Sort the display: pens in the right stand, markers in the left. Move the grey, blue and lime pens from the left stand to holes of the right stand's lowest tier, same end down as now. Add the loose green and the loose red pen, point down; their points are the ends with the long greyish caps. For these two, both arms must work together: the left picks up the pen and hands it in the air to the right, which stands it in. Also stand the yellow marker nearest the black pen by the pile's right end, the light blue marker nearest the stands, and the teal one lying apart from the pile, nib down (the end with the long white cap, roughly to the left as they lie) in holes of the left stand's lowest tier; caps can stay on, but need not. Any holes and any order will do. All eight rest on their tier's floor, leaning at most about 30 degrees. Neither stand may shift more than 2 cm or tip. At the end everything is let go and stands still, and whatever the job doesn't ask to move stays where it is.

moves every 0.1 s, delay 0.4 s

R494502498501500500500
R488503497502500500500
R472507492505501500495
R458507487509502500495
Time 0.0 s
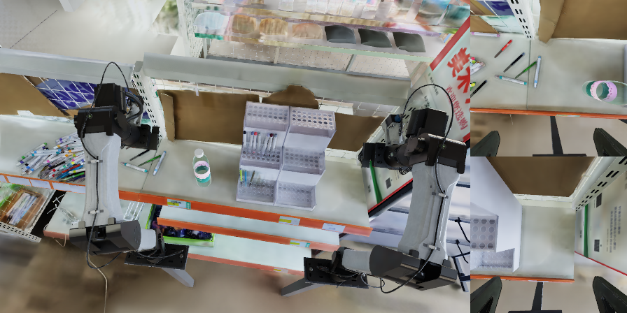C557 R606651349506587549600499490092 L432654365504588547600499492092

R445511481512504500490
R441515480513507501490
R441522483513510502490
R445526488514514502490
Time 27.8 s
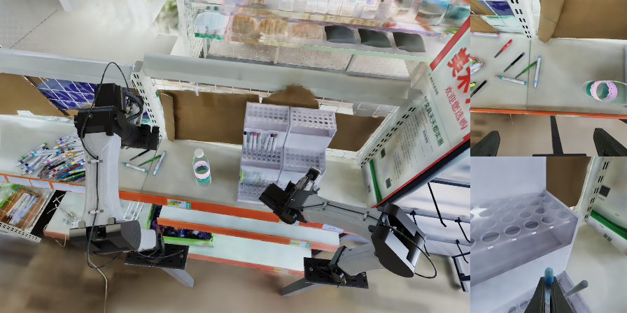C557 R567691350555532577582497443006 L432654365504588547600499492092

R500506499
R500505499
R500504499
R500503499
R500502499
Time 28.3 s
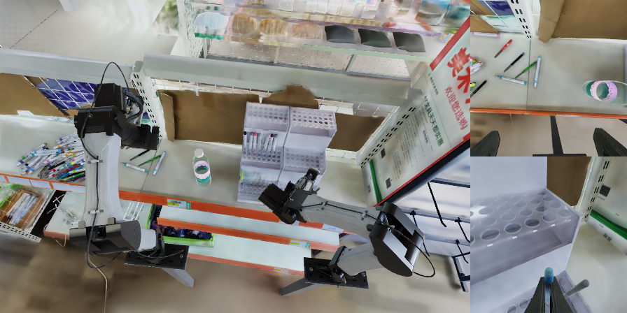C557 R567692351555532577582496443006 L432654365504588547600499492092

R500502499
R500502499
hold
hold
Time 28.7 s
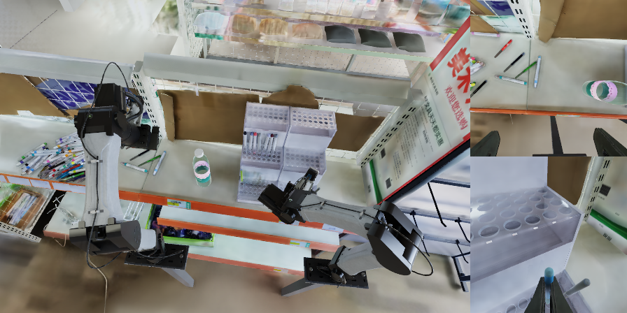C557 R567693351555532577582496443006 L432654365504588547600499492092

R502510498
R504518497
R505529496500500500500
R506535496500500500500
R504528497500500501500
R502519498500499501500
R501509499501499501521
R502505498500499499521
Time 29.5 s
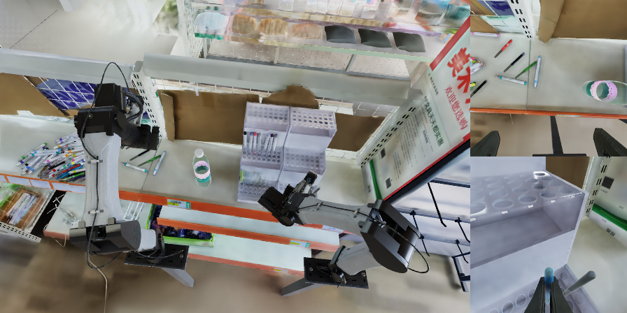C557 R567700350554532577582499443006 L432654365504588547600499492092

R502503498499500497512
R502503499
R502502500
R501499500
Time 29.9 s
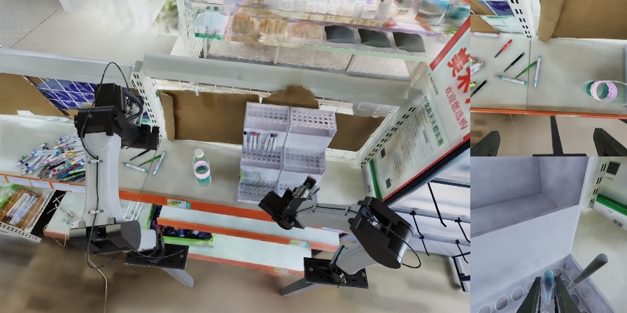C557 R567704350553532578582502443026 L432654365504588547600499492092

R498498497499498501500
R495497494498496503500
R492496491497494506500
R489496488496493508500
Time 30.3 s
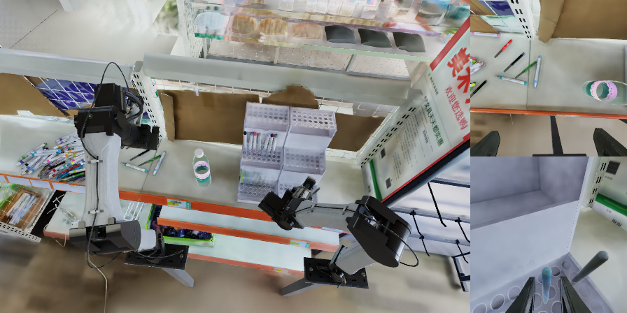C557 R567705350554533578582500443026 L432654365504588547600499492092

R491495486496494505500
R493494485497496503500
R488492487499497504500
R480489490501497506500
R467489497502496508500
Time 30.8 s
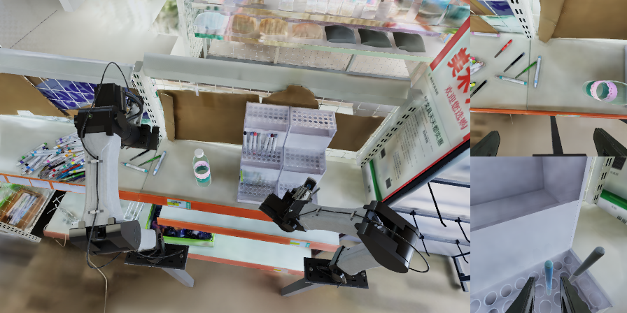C557 R565704347548537579585502447027 L432654365504588547600499492092

R459493502502494507500
R446497504499491504500
R435497504498487501500
R425497505496485499496
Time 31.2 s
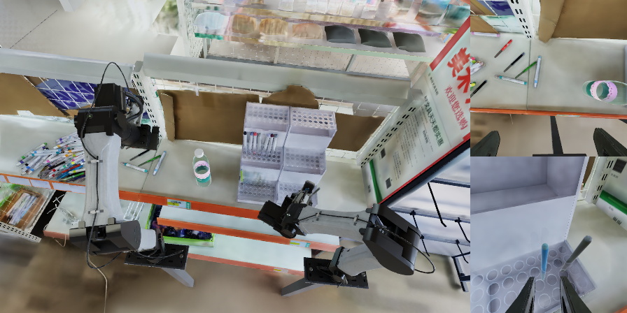C557 R561702343545539580587499451027 L432654365504588547600499492092

R422497505495483497500
R424498505495483496500
R428498503495483495500
R439498502495485494500
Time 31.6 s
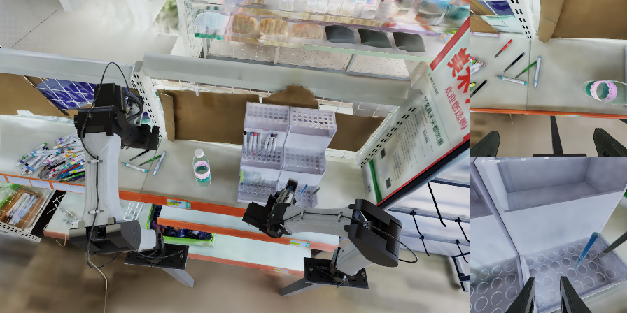C557 R543701345535540585592501462025 L432654365504588547600499492092

R447499501495486494500
R458500505496489495500
R466502509497490496500
R478505516497493497500
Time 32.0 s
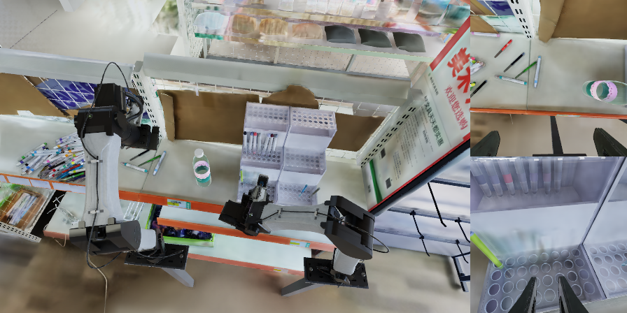C557 R520701348522542588597498477023 L432654365504588547600499492092

R489507522498495496500
R495507523498497496500
R499507519498497495500
R499506510497497495500
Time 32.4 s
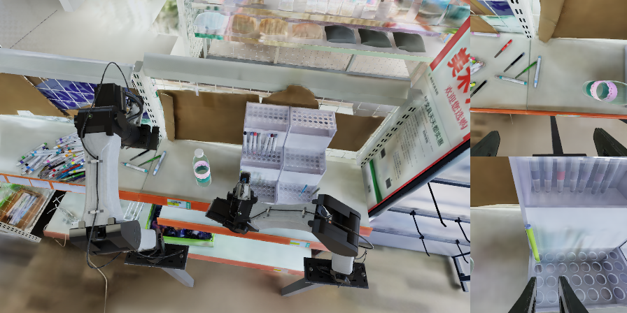C557 R510701350515544589599497485023 L432654365504588547600499492092

R500506504497498496500
R500505502498498497500
R500505502
R500505502
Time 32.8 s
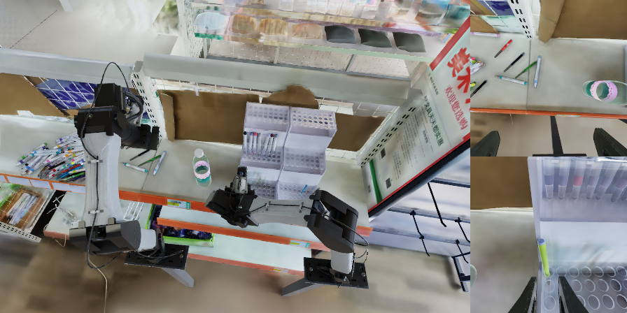C557 R508702357513544589599496487023 L432654365504588547600499492092

R500505502
R501504502
R500503501
hold
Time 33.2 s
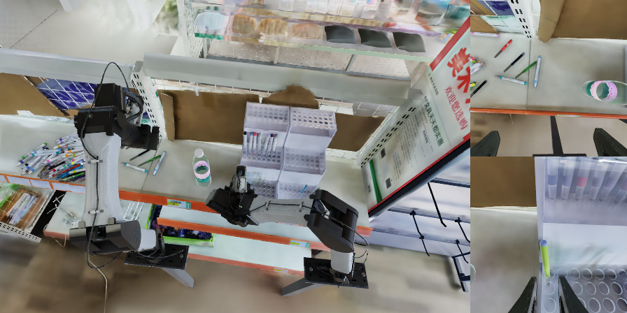C557 R508702357513544589599495489023 L432654365504588547600499492092

hold
hold
hold
hold
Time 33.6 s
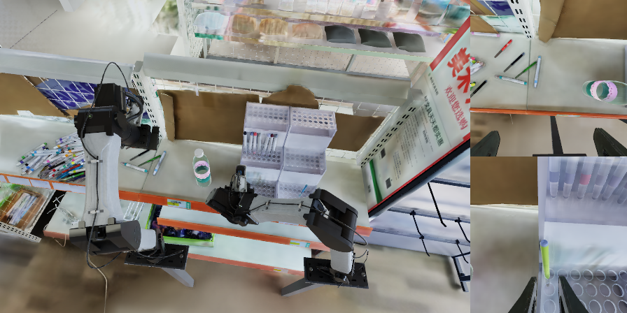C557 R508703357513545588599493489023 L432654365504588547600499492092

R501503504
R502506509
R503508513
R504507514
R502504510
R502502507
R500501504499499498495
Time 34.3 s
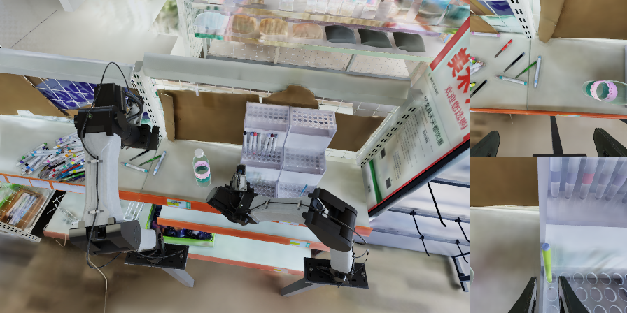C557 R508704359512544589599495489023 L432654365504588547600499492092

R500501502499500499495
hold
hold
R499498500
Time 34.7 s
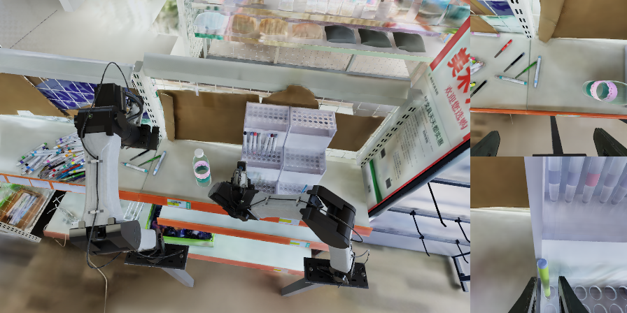C557 R509706363513545589599494489022 L432654365504588547600499492092

R499498500
R499498501
R498497501
R498497501500500501495
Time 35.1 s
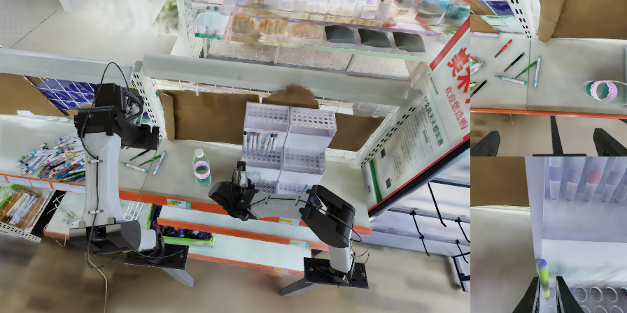C557 R509706363513545588599493489019 L432654365504588547600499492092

R498497501500500501495
R498497501501500501492
R499498501501500501493
R499498501501500500495
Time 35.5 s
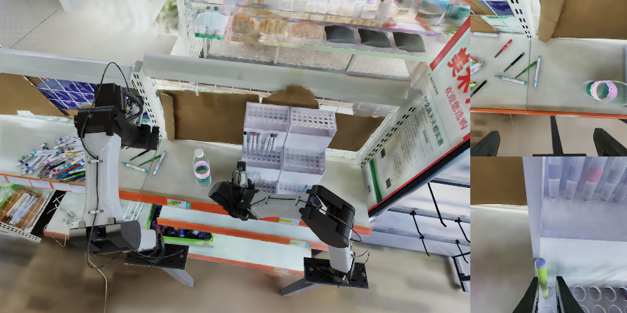C557 R509707363513546588599492489016 L432654365504588547600499492092

R499498500501500500495
R499498501501500501495
R500499500501500501495
R500499500500500500505
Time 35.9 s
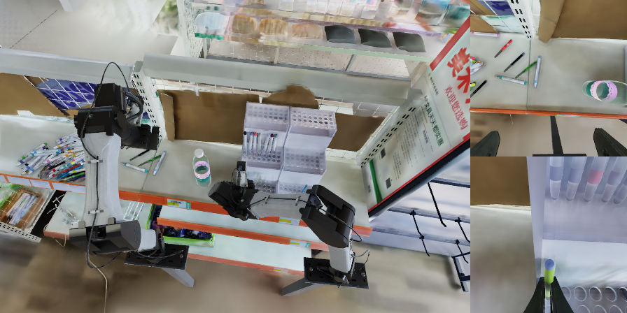C557 R509706363513546588599492489007 L432654365504588547600499492092

hold
hold
R498490498503500503500 L498506502499503501495
R494480496505499506500 L495511505497506502495
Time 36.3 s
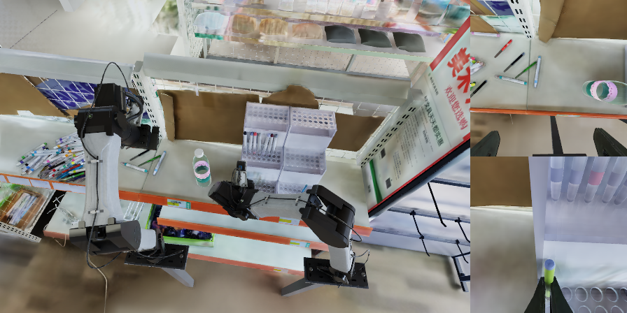C557 R509706363513545588599493489006 L432654365504588547600499492092

R496463495508499507500 L489528512493515504490
R500448494509500507500 L483543518489522505490
R501438492510500506500 L479559524484531507490
R501438491509499503500 L478567527482537508490
R499451492507499501500 L477570528483540508490
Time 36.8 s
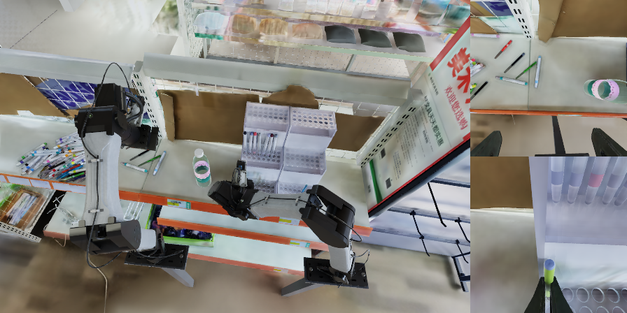C557 R508704363512544589599496489006 L430656366504589545599502488085

R499462493506499500500 L475570527483541508490
R499474493504499500500 L474568525484539508490
R499481494503499500500 L471566525485538509490
R506483493503501501500 L473556524489533508490
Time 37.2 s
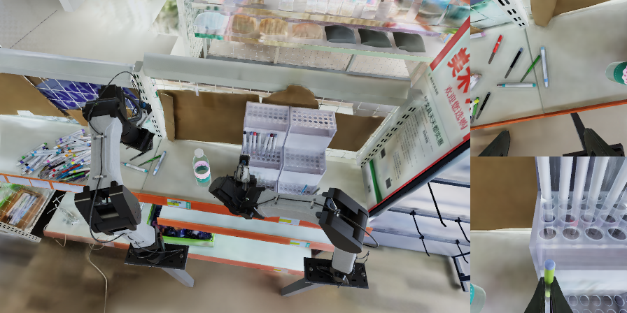C557 R508689363510537592599501488006 L422677375507597525591504458069

R512483492503502501500 L474547523492529507490
R531483489503508502500 L480538516496520505490
R548485486502513502500 L485536511498513504490
R567488484503519504500 L491527504499507502490
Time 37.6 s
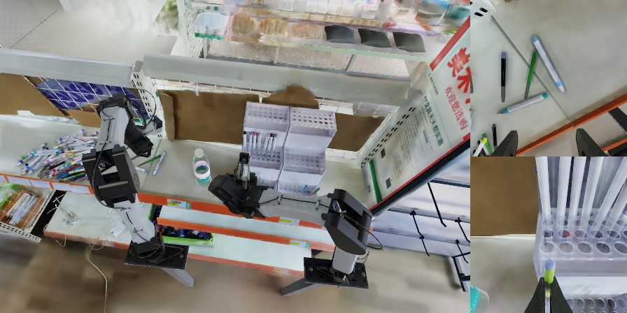C557 R509687362511536593599500488006 L415699382507600505572499431056

R576489485505522506500 L496525497497504501494
R580489487506524508500 L498518495497502500500
R578489488508525509500 L499512495497501499500
R566491489508522510500 L500509495497500499500
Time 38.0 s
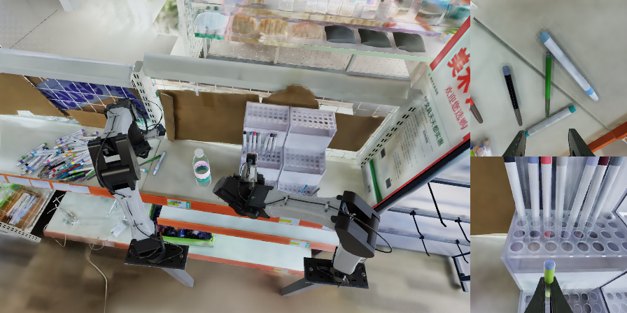C557 R518685359520537591598493481006 L409711388501600501557500418041

R556493491509519510500 L499508496
R543497492508514508500 L499508496
R534500493507510506500 L500508496
R522509494505506503500 L500507496
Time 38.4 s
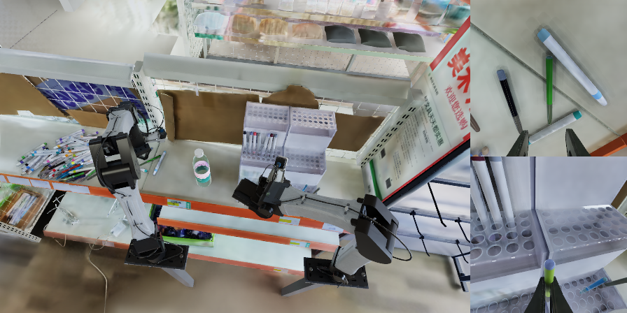C557 R546683353544537582589491456006 L409715388500600501555500416037

R515516496504504502500 L499504497
R510517497503502501500 L499502498
R508515497
R507510497
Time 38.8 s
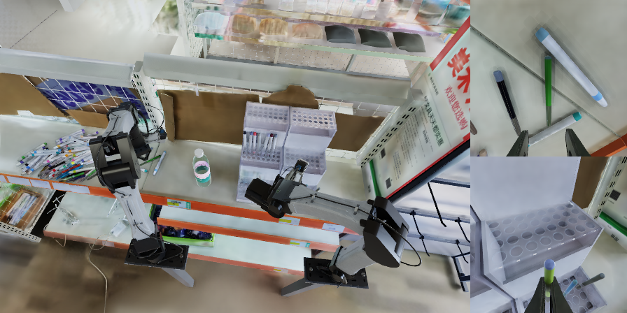C557 R556684351552536577583497445006 L409716388501600499555499416037

R506506498
R505504498
R505504498501501497500
R506504498501501497500
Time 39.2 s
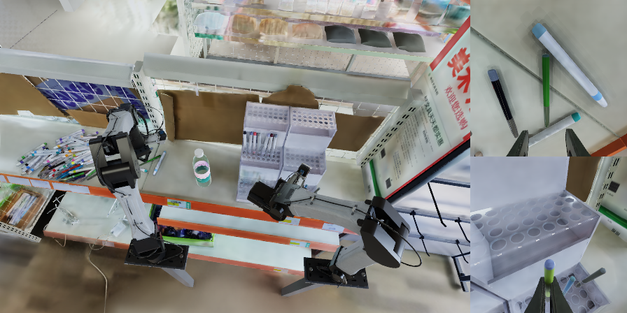C557 R558688351552536577583501444006 L408717387501600498555498416037

R505503498
R505501498
R503500499
R502500499
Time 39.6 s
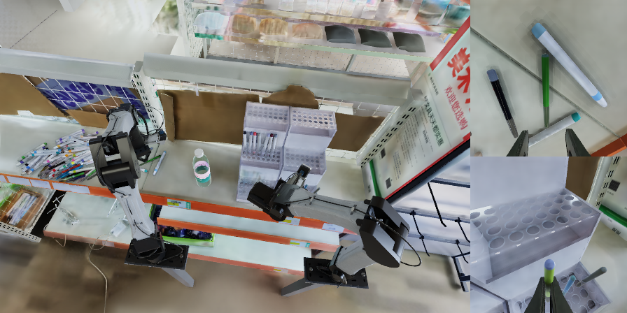C557 R558689351553536577582501443006 L408717387501600498555498416037

hold
hold
hold
hold
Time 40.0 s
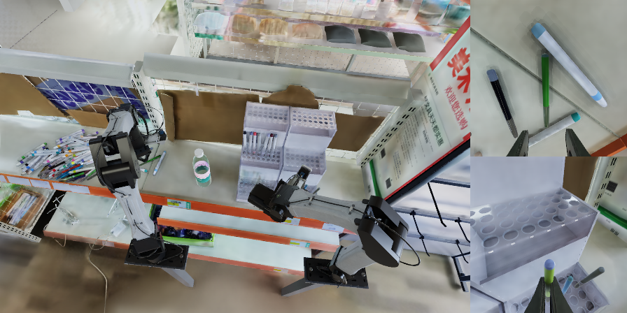C557 R558689351553534577582501443006 L408717387501600498555498416037

hold
R500503500499500499500 L500508499
R500506500498500498500 L499517496499500499500
R500509500498500497500 L499524495
R499510500498500498500 L498527497
R499510501498500498500 L499522499499500500500
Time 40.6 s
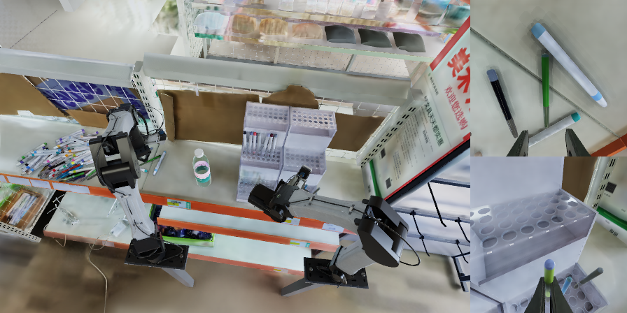C557 R559689351554534577582500443006 L408717387501600499555498416037

R498509501 L500514501500500500500
R498506501 L500506502501500500495
R498503501 L500502502500500500495
R499502501 L500502500500500500491
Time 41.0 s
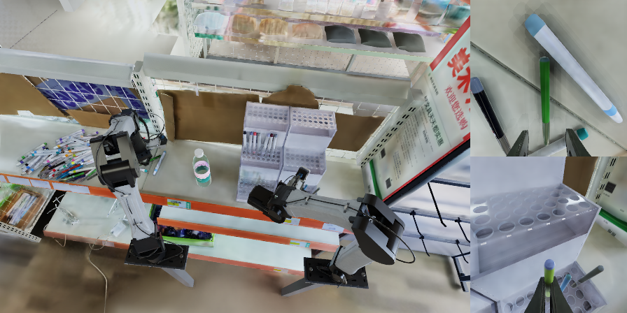C557 R559692350555534576582495443006 L408725386501600498555497416037

R499502501 L500502500499500500493
R499501501
hold
hold
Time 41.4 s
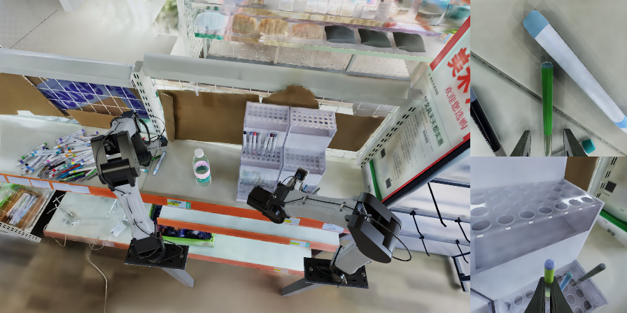C557 R559693350555534576582494443006 L408726387501600499555499416030

hold
L500502500500500500495
L500502501500500500495
L500502499499500499490
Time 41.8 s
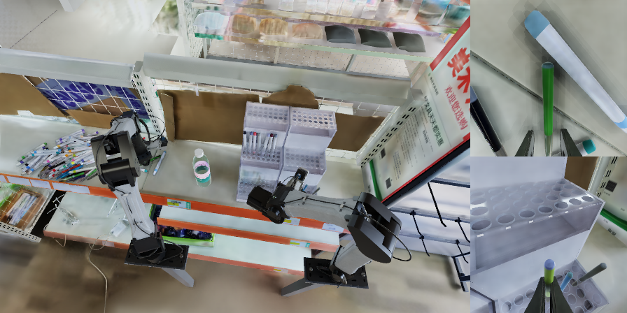C557 R559693351555534576582495443006 L408726387501600499555499416027

L501501499499500499490
L501501500500500499491
L501501499500500499493
L501501499500500499494
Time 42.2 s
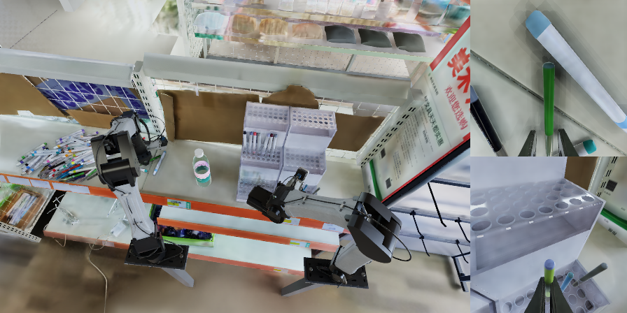C557 R559693351555534576582495443006 L407726387501600499555499416019

L501501498500500499495
L501501498500500499495
L501501498499500499495
L501501498500500499495
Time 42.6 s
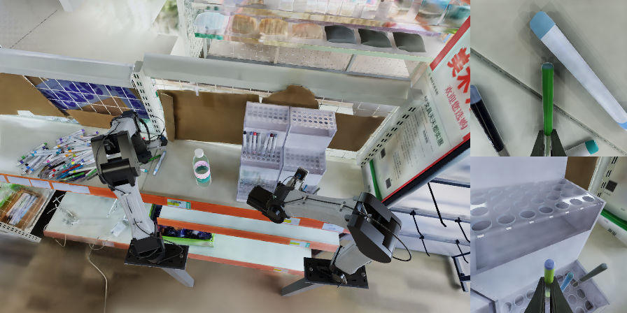C557 R559693351555534576582495443006 L407726388500600499555499416007

L501501499500500499505
L501501498
L501501498
L501501498
L501501498
L501501498
L501501498
L501501498
R501508499 L501494498
R502516498 L501487498
R504528497500500500500 L503472498
R505536497500500499500 L503457502504499500500
R503530497500500499500 L508445505511498499500
R502521498499500499500 L515436504517497498500
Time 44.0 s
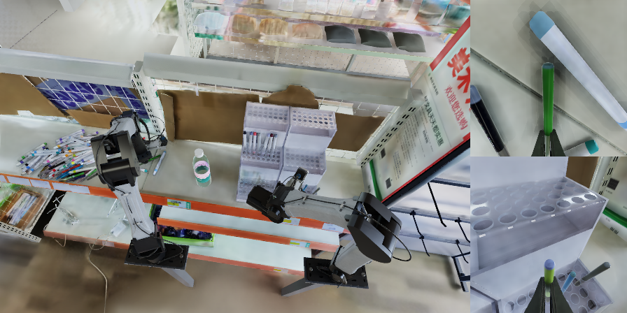C557 R558695351554534577582498443006 L408726386502600497555496416006

R501511499500500500522 L526424496522495496500
R502506498500500499522 L536422486523494493500
R500504495498498501512 L544423480523493490500
R497503492496497504500 L551423479524493488500
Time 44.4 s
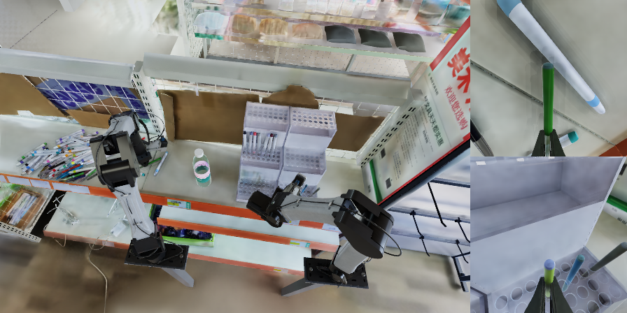C557 R558704351554534577582500443006 L410719382505600495555493417006

R493501489495496507500 L557424477524493486500
R490496487495496510500 L559426475524492484500
R491493484496496507500 L562431472523493482500
R493491482497496504500 L563435468522494480500
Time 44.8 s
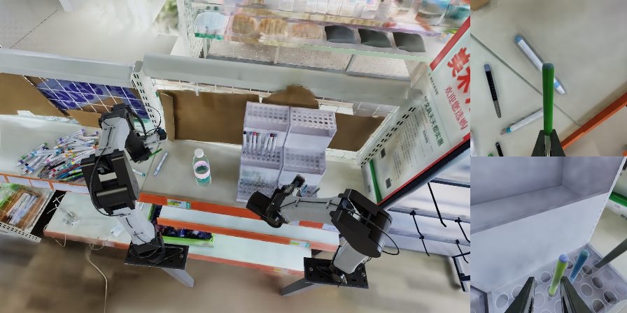C557 R558706351553536577582501443027 L420697375513598516559505420006

R492483482500492504500 L566443464521497478500
R489475482502487506500 L568449460520499476500
R490468484503478505509 L568461462519502473500
R491468485502472500509 L567470463516503471500
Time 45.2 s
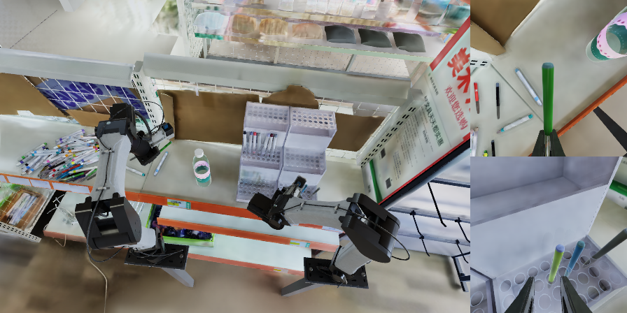C557 R557704348549542577584503445027 L436680367524590536564513424006

R492468486501467494509 L567484467511506470500
R490470486500464488505 L567492471508509470500
R487474487500462486506 L570505476504511470500
R483478488501460485500 L572513480502512470500
